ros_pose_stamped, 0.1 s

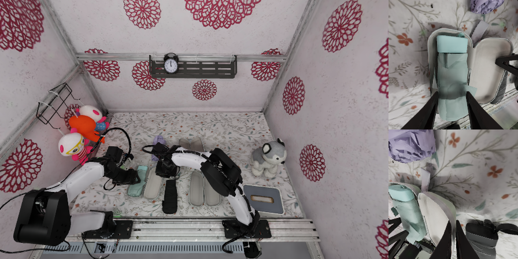R 245 92 35, 2 34 -94, -6 -94 -34, 8. L 206 231 53, 12 -34 -93, -8 -94 33, 51. Camera -140 -68 862, 65 -1 -76, 0 -100 0
right_pose: {position: {x: 0.2447, y: 0.0916, z: 0.0354}, orientation: {x: -0.984, y: 0.033, z: -0.003, w: 0.174}}
right_gripper: {position: 0.0075}
left_pose: {position: {x: 0.2061, y: 0.2306, z: 0.0527}, orientation: {x: 0.983, y: -0.029, z: 0.065, w: 0.170}}
left_gripper: {position: 0.0514}

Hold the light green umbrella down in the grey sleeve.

right_pose: {position: {x: 0.2442, y: 0.0920, z: 0.0392}, orientation: {x: -0.984, y: 0.035, z: -0.003, w: 0.175}}
right_gripper: {position: 0.0012}
left_pose: {position: {x: 0.2107, y: 0.2220, z: 0.0622}, orientation: {x: 0.952, y: -0.058, z: 0.126, w: 0.273}}
left_gripper: {position: 0.0397}
